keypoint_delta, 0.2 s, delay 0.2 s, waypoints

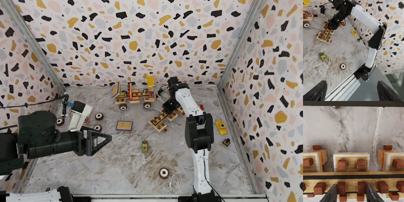R 82 816 596, -17 96 20, 75 -1 67, 45. L -171 480 254, 75 51 42, 66 -54 -52, 77. Camera 907, -2 77 63, 100 3 0

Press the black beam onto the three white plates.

R506528498535501525468502465 L500500500504498497498501503
